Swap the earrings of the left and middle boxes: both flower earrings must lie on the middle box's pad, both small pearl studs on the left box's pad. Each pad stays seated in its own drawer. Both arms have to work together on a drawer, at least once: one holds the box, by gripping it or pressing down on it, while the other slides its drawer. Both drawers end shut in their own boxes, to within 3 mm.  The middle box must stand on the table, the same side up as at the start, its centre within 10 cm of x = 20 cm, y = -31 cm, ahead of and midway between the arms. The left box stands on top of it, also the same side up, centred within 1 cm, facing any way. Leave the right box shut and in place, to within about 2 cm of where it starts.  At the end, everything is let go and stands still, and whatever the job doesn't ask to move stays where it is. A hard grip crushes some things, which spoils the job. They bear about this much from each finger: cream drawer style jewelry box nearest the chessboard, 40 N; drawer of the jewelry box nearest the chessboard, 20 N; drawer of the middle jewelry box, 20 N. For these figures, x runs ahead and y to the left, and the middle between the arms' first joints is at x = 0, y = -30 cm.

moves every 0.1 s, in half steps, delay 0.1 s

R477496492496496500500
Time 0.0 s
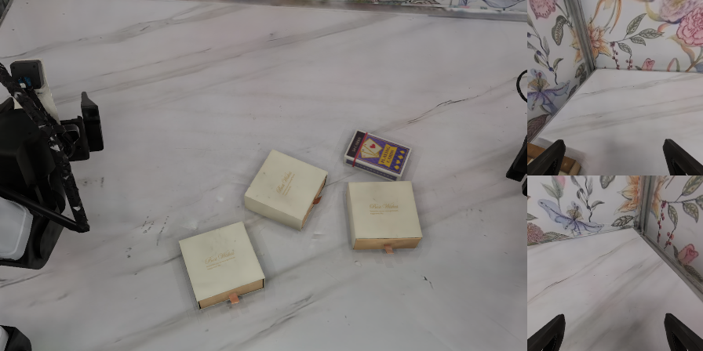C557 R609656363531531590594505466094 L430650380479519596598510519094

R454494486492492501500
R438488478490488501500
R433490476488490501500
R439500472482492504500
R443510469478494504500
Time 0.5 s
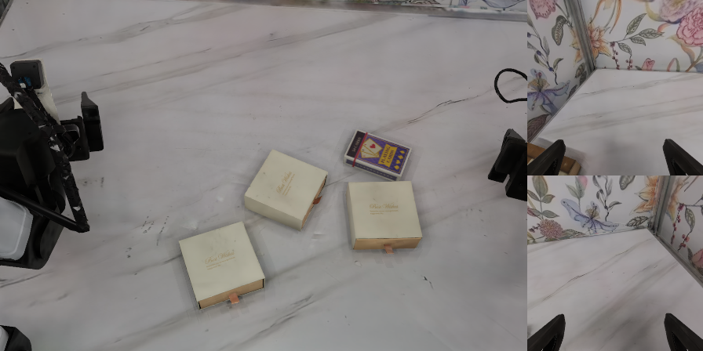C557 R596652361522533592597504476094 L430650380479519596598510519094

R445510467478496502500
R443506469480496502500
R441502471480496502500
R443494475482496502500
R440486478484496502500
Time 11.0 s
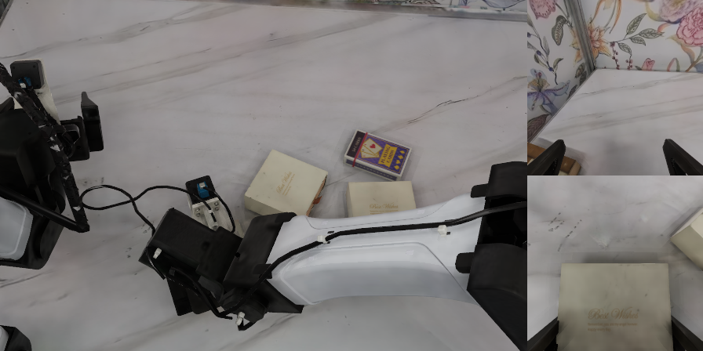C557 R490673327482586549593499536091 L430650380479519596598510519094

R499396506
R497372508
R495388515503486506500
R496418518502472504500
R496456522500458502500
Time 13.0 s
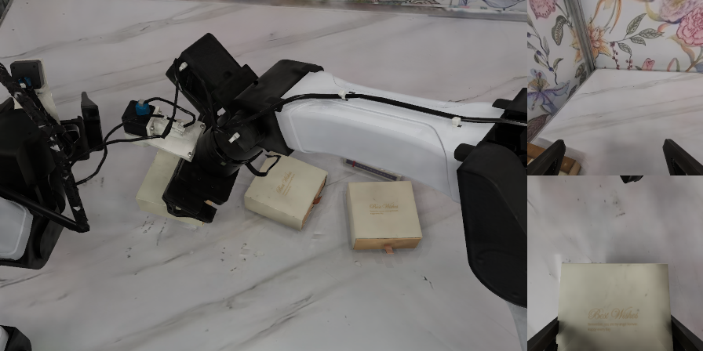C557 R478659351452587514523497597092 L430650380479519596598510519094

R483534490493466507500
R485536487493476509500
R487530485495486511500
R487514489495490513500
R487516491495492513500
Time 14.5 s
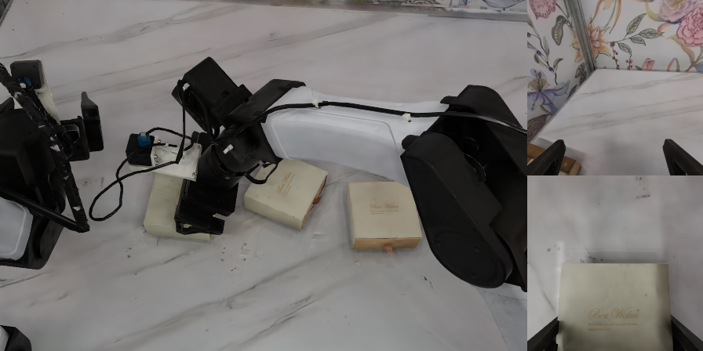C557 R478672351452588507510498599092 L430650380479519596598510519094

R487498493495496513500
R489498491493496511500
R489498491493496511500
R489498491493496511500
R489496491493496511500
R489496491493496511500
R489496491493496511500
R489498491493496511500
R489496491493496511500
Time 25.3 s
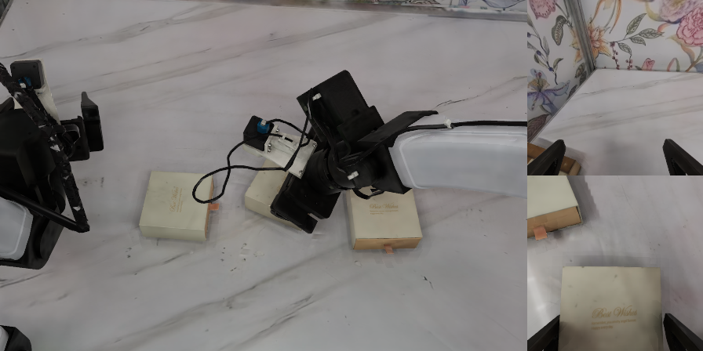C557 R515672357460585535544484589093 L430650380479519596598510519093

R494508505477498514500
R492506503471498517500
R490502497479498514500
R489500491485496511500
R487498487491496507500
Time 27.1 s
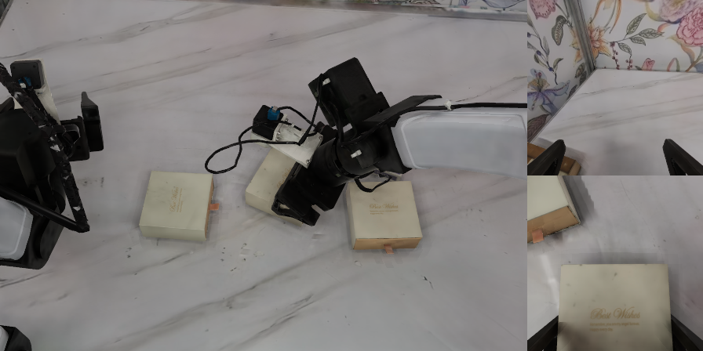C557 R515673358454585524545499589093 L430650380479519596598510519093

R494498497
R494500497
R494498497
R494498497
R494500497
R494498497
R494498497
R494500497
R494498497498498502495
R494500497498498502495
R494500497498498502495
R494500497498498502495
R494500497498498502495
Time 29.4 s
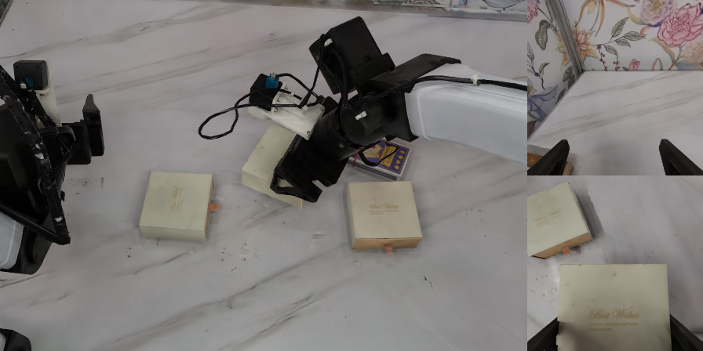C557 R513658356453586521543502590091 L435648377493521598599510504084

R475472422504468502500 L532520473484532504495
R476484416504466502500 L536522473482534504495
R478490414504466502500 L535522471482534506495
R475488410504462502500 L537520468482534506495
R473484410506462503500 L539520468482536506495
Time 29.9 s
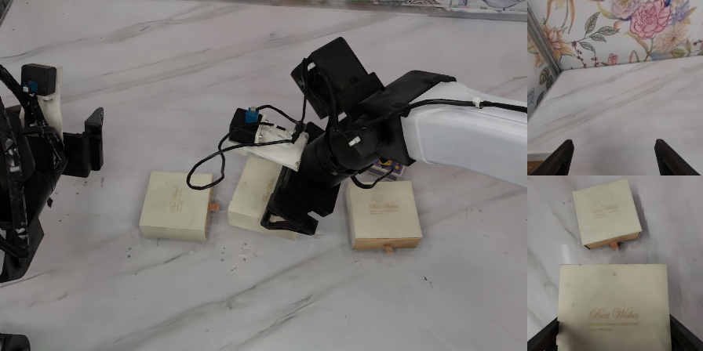C557 R508658341450586510525504597091 L441648373511527596598511485076

R474484416509462505500 L535522469482534504495
R474486412507462505500 L537518468482536504495
R474488412507462505500 L539514470484538504495
R474488418507464505500 L540508472486536503495
R479504430507468505500 L546502472486542503495
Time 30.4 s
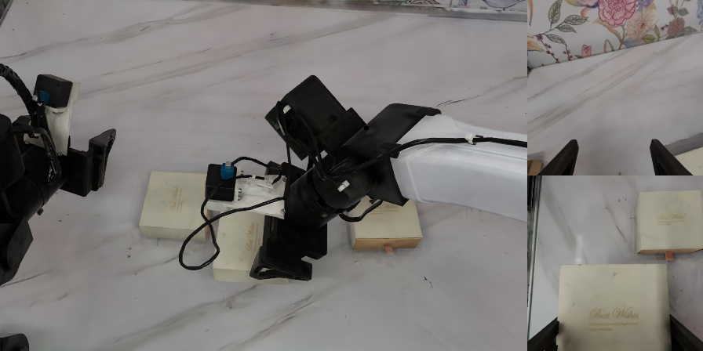C557 R502658324449586499503503600091 L447651368529536589593511465068

R485520443507474505500 L551498467486546503495
R493538467507482505500 L555496463484550504495
R493544485507488507500 L556498456484554504495
R490542499509492509500 L558502454482554504495
R488544503509494507500 L558506450480556504495
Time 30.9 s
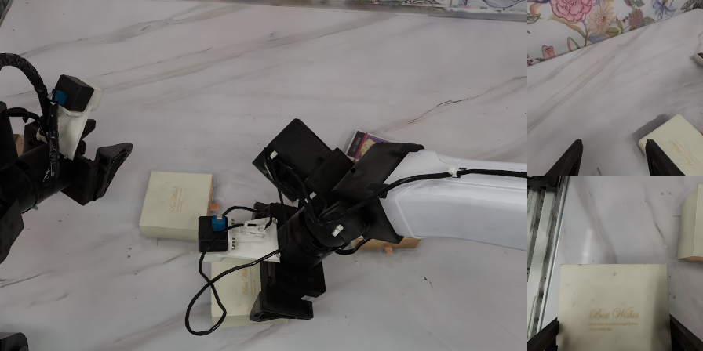C557 R501666317450586493494504600091 L456650362551544574579509440059

R490528503507494507500 L543504462486542501495
R488516503507494507500 L541506462486538501495
R490508503507494507500 L537508462486536501495
R492510501507494505500 L537504464486536501495
R498512496504494504500 L530498473490528499495
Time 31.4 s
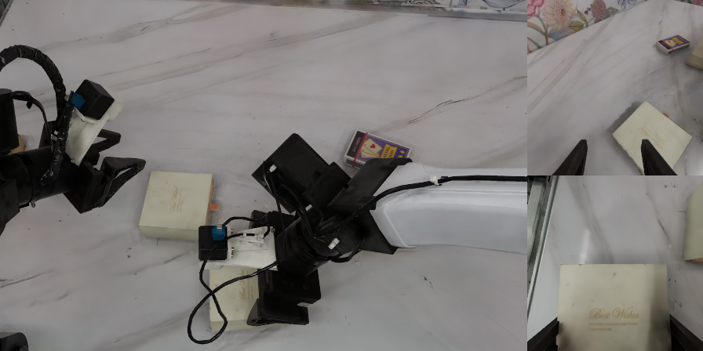C557 R500670318448586494494503600091 L462651357564550558565505424050

R498508496504494504500 L528498473492526499495
R498504496504494504500 L528500473492524499495
R498502496504494504500 L526498477492524499495
R498502496504496504500 L526496477492522499495
R500502496504496502500 L526496477492522497495
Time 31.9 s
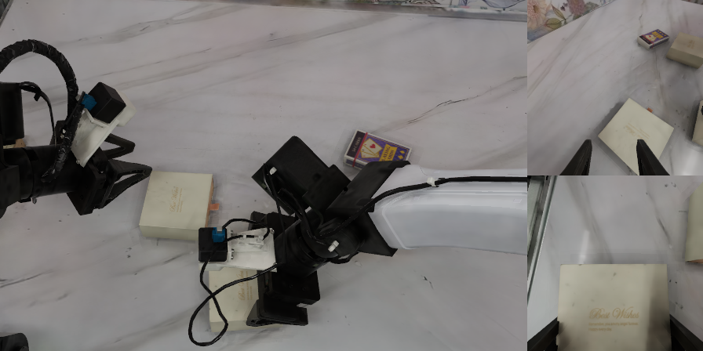C557 R500671318448585495493502600091 L465651354570553548556502417042

R499504494 L526496475494522497495
R499502494 L520496480494518497495
R500502496 L515494485496512496495
R500502496 L513492489498510496495
R500502496 L511492491498508496495
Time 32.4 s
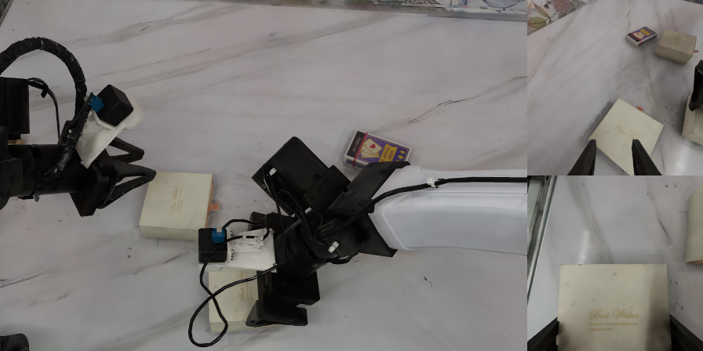C557 R500671318448585495493502600091 L467652353573554542550501413033

R500502496 L511492491498508496500
R500502496 L509492493498506496500
L509492493498506496500
L509492493498506496500
L509492493498506496500
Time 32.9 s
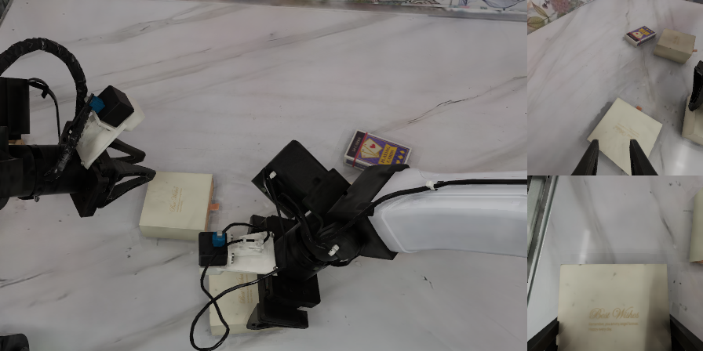C557 R500672317448585494492502600091 L467652352573554542550500413031

R500496502 L509492493498506496500
R500496502 L509492493498506496500
L510492495500506496500
R500496502 L506496495
R500496502 L504500498
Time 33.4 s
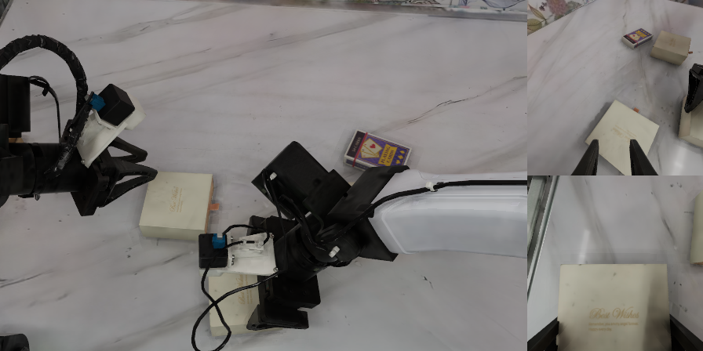C557 R500672317448585495491501600091 L468651352574553540548500412031

R500496502
hold
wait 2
R500500502 L500528500495500511500
R500504502 L500558500488500519500
R500508502 L498564502490498519500
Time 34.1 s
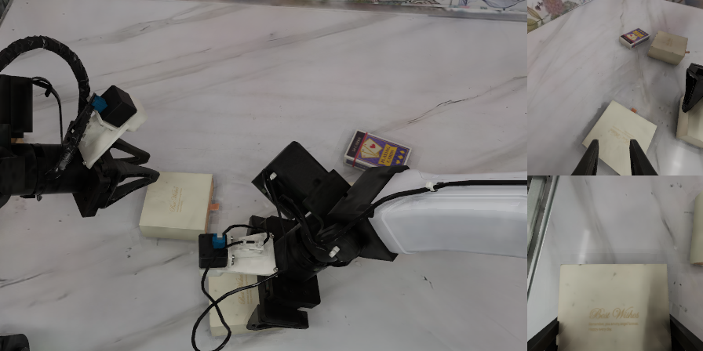C557 R500672317448585495491501600091 L470654351575556537546497411031

R502510502 L492556505496496516500
R502510502 L489540507503494512500
R502508502 L490542505503496510500
R500506502500500500514 L490536501501496508500
R502506502 L490526501501496506500
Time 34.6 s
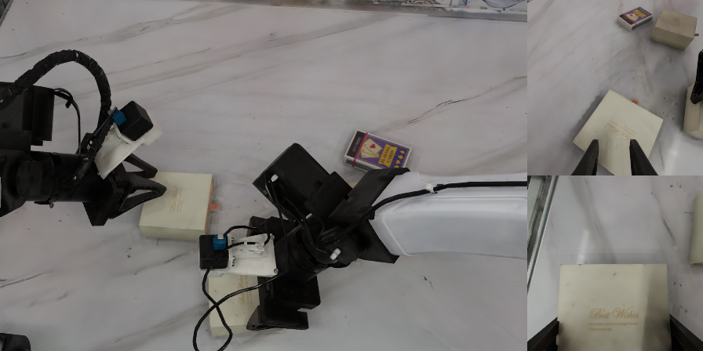C557 R500672317447585495491500600091 L470661351572561534546497411031

R502508502 L492514501503496506500
R504508500 L492514501502496504500
R504508500 L492514499500496504500
R504508500 L492516497500496504500
R502502502 L492516497498496504500
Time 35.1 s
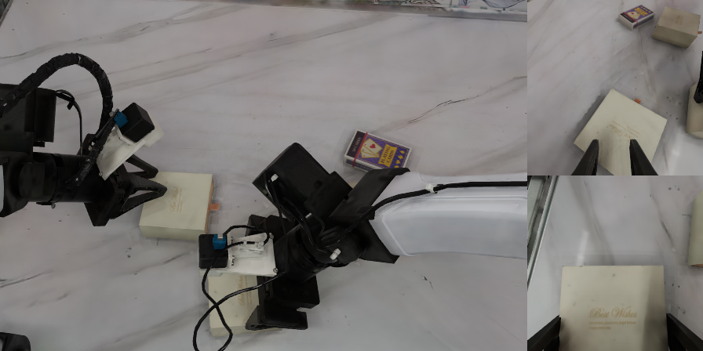C557 R500672317447584496491500600093 L470661352572560535546498411031

R498494502 L491516495498496504500
R496488504 L491516495498496504500
R492480505 L491516495498496504500
R493456507 L491516495498496504500
R495434507 L491516495498496504500
R495414513498502500495 L491516495498496504500
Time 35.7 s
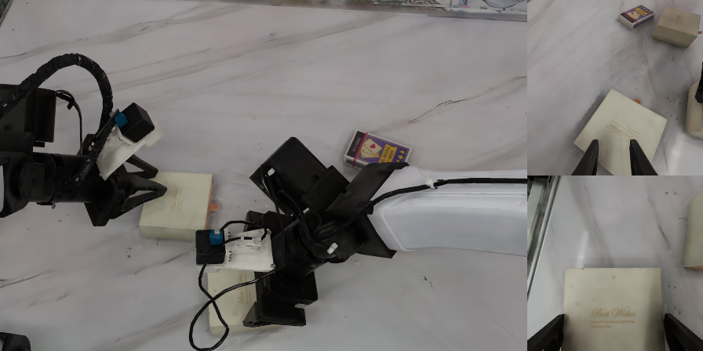C557 R499670318447585495491500600093 L470661352572560535546498411031

R496402518498502502495 L492512497498496504500
R503432512496502500495 L494506501
R503474528494506503495 L496502504
R503508550490510505495 L496500502
R495520573491514511495 L496500502
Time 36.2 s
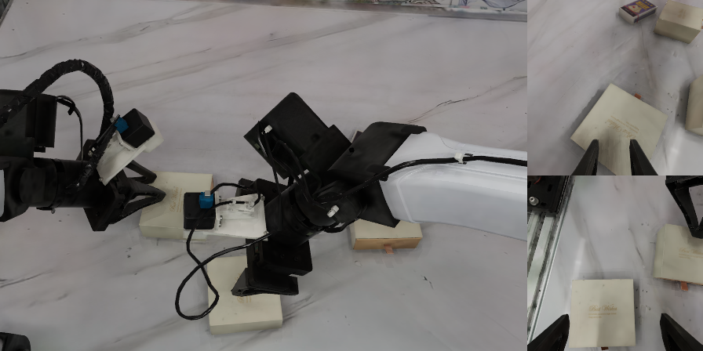C557 R497657323444583498493498600084 L469663351570562536546498411031

R488518561493510511495
R478516562497508514495
R470510569498508518495
R468512581498510522495
R477512571498510518495
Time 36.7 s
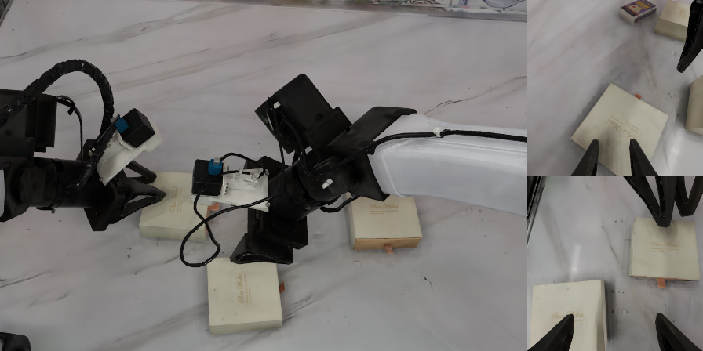C557 R495662336439579501501499600076 L469663351570562536547498412031

R479512558498508516495
R476508548497506514495
R476508546497506514495
R482512544497508512495
R485512536495508511495
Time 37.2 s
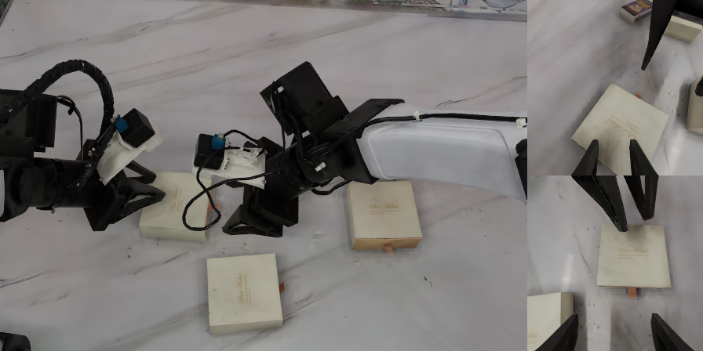C557 R493665345434575504505498600067 L469663351570562536547498412031

R487508529495506509495
R488508523495504509495
R492512517497504506495
R493518515494504505495
R495524511494502503495
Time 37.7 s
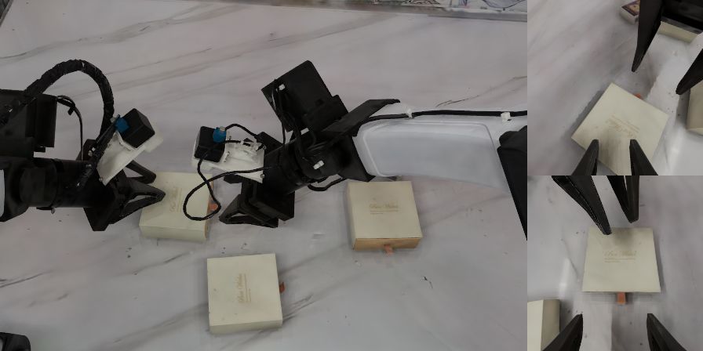C557 R492665348431572506506497600059 L469663351570562536547498412031

R497526508492502501495
R499522506492502501495
R499514506494502503495
R499510506494502503495
R501512506494502503495
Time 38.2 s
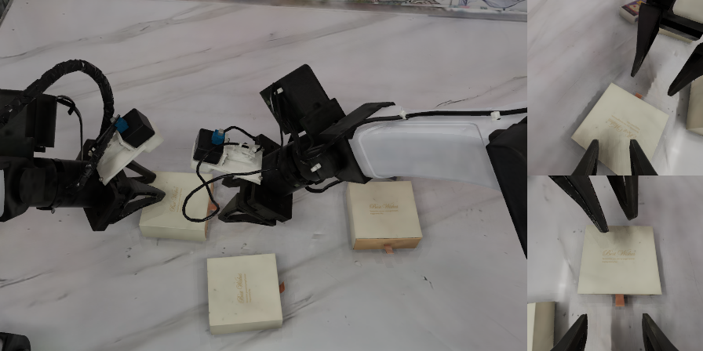C557 R491667348431572506506498600050 L469663351570562536547498412031

R500512504492502501495
R502512504492502501495
R502514504492502501495
R502514504492502501495
R500514504492502501495
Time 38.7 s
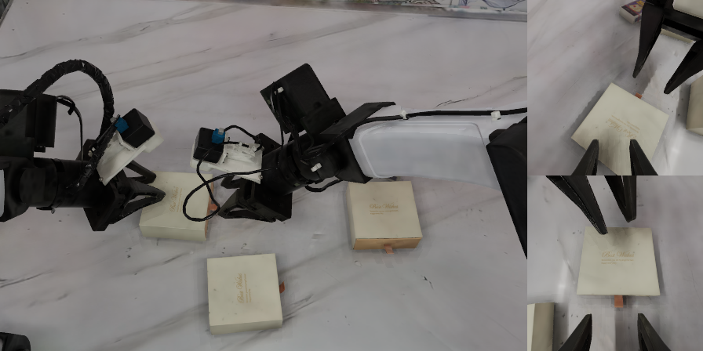C557 R491667348431572506506498600042 L469663351570562536547498412031

R500514504492502501495
R500514504492502501495
R500514504492502501495
R500514504492502501495
R500510504494504501495
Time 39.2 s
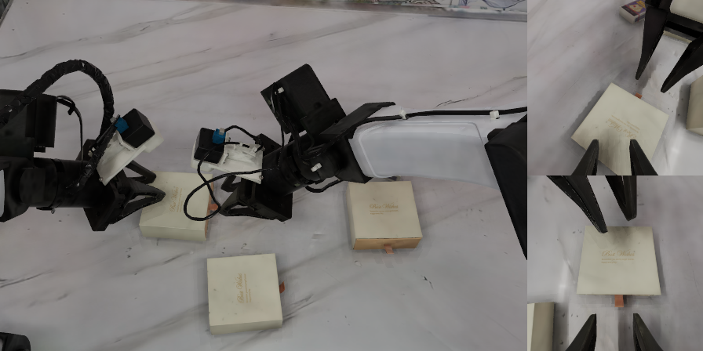C557 R492669348431572505506499600034 L469663351570562536547498412031

R498502504498502500495
R496494502500502502495
R496494502500500502495
R496494502500500502495
R496494502
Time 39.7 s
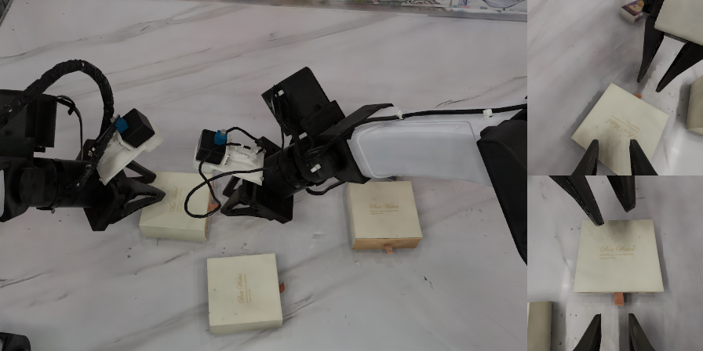C557 R492670348431573504507501600025 L469663351570562536547498412031

R496494502
R496494504
R496494504
R496494502
R498496502
R498496502
R498496502
R494506505 L500514502
R490516505 L500526504
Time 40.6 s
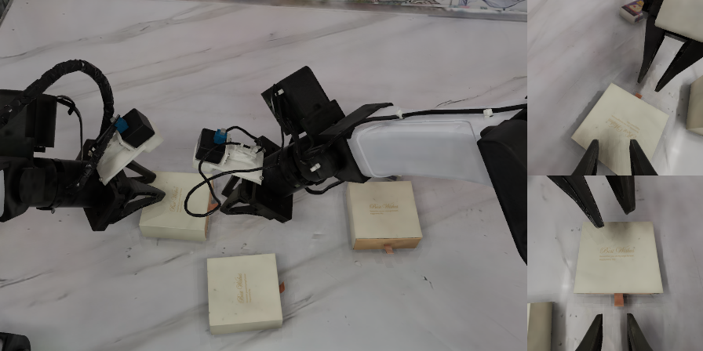C557 R492669349431572504507501600024 L469663351570562536547499412031

R488518505 L501528506
R486518505 L501528506
R482510506 L501522508
R483506508 L501520508
R480504506 L501522506
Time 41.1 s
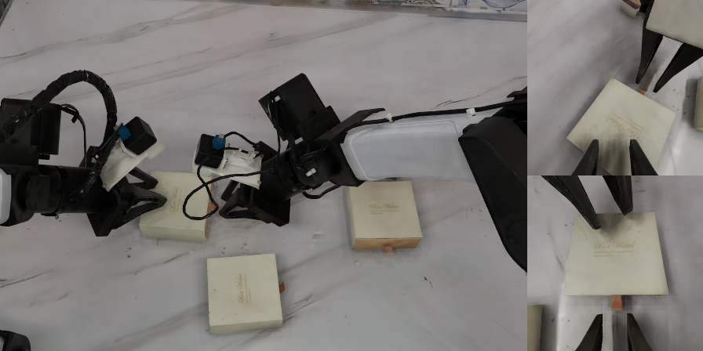C557 R491674350431573504508502600024 L469668351570562536547498412031

R480502506 L500522504
R484500504 L500516504
R482500502 L500510504
R480500500 L500506504
R482500500 L500508502
